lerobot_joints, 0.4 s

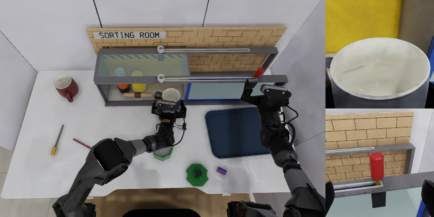R joints -6 76 -41 1 -19 -1, 408 -360 241, 97 -13 -20, -13 -99 0, 99. L joints -53 129 -77 -64 -48 40, 442 -39 59, 94 -14 -32, -15 -99 0, 92. Camera 2 2 868, 45 -1 -89, 0 -100 1
{"right_j1.pos": -6.0, "right_j2.pos": 76.5, "right_j3.pos": -41.1, "right_j4.pos": 0.6, "right_j5.pos": -19.4, "right_j6.pos": -0.7, "right_grip.pos": 99, "left_j1.pos": -52.6, "left_j2.pos": 129.4, "left_j3.pos": -76.7, "left_j4.pos": -64.3, "left_j5.pos": -47.8, "left_j6.pos": 39.7, "left_grip.pos": 92}

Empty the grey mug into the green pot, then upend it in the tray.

{"right_j1.pos": -6.0, "right_j2.pos": 76.5, "right_j3.pos": -41.1, "right_j4.pos": 0.6, "right_j5.pos": -19.4, "right_j6.pos": -0.7, "right_grip.pos": 100, "left_j1.pos": -59.0, "left_j2.pos": 112.8, "left_j3.pos": -67.5, "left_j4.pos": -69.6, "left_j5.pos": -43.6, "left_j6.pos": 34.5, "left_grip.pos": 82}
